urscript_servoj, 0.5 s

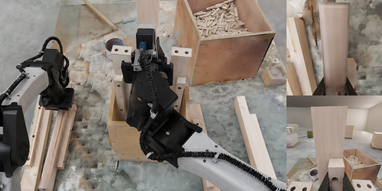R joints 54 102 94 20 55 -14, 401 14 443, 99 -3 12, -4 -100 7, 20. L joints 1 126 103 -57 0 -1, 468 313 58, 18 1 -98, 4 -100 0, 28. Camera -71 -8 882, 60 5 -80, 9 -100 0
servoj([0.9366, 1.7811, 1.6471, 0.3478, 0.9616, -0.2436]) # right
rq_move(202) # right
servoj([0.0258, 2.1936, 1.7991, -0.9901, -0.0065, -0.0175]) # left
rq_move(180) # left

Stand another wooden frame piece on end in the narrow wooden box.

servoj([0.9303, 1.7291, 1.4334, 0.5927, 0.9548, -0.2404]) # right
rq_move(255) # right
servoj([0.0081, 1.9092, 1.7154, -1.0171, -0.0036, -0.0301]) # left
rq_move(255) # left
